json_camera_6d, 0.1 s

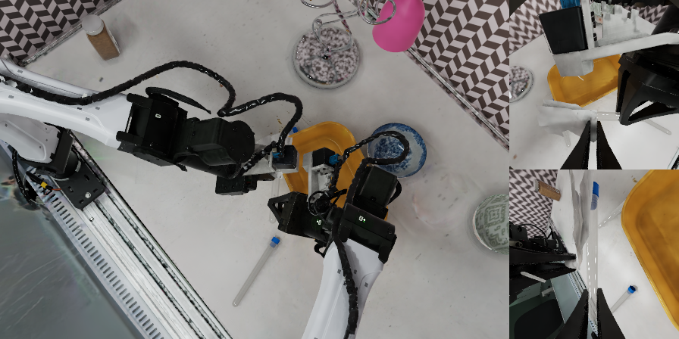R 40 62 763, -61 -18 77, 74 23 63, 12. L 23 9 755, 67 24 70, -9 97 -25, 8. Camera 900, 0 -25 -97
{"right": {"position": [0.040, 0.062, 0.763], "rotation": [0.296, -0.955, 0.007, 0.737, 0.233, 0.634], "gripper": 0.012}, "left": {"position": [0.023, 0.009, 0.755], "rotation": [0.735, -0.100, -0.670, -0.092, 0.965, -0.246], "gripper": 0.008}}

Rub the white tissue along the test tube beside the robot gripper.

{"right": {"position": [0.040, 0.062, 0.763], "rotation": [0.296, -0.955, 0.007, 0.737, 0.233, 0.634], "gripper": 0.000}, "left": {"position": [0.023, 0.022, 0.763], "rotation": [0.753, -0.108, -0.649, -0.074, 0.966, -0.247], "gripper": 0.003}}
